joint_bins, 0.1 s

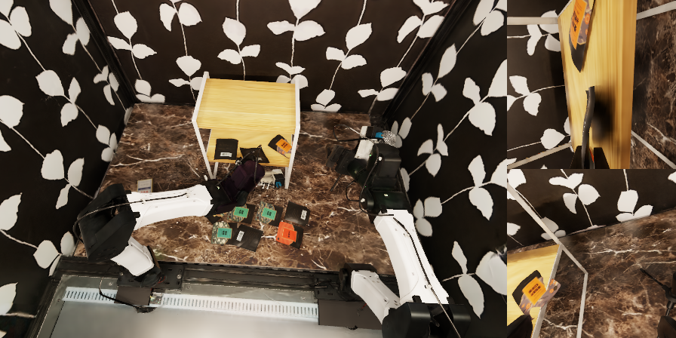R joints 1 58 46 -14 -12 18, 348 -259 258, 88 23 -42, 6 -93 -37, 94. L joints -56 91 56 3 -41 66, 337 12 192, 90 -16 -41, -41 4 -91, 4. Camera -117 -13 890, 52 2 -85, 6 -100 1

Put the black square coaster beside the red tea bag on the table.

128 128 128 128 128 128 255 123 125 122 135 121 130 0
